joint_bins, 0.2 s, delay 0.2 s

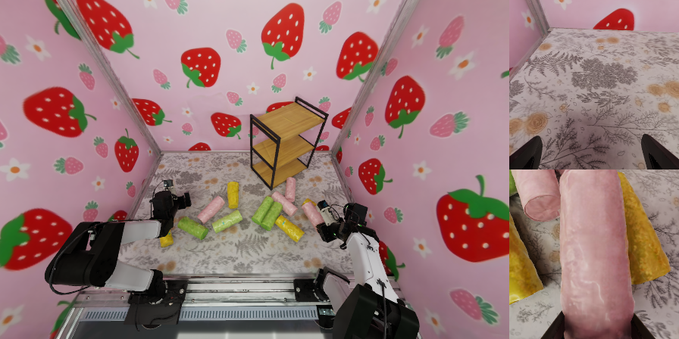R joints -26 60 31 -39 -20 -44, 218 -351 77, 46 14 -88, 35 -93 3, 43. L joints -2 90 24 36 -13 -3, 383 323 84, 86 18 -48, 17 -98 -5, 94. Camera -52 -56 799, 64 0 -77, -1 -100 0

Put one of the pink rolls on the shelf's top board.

133 177 169 133 132 138 43 128 128 128 128 128 128 255
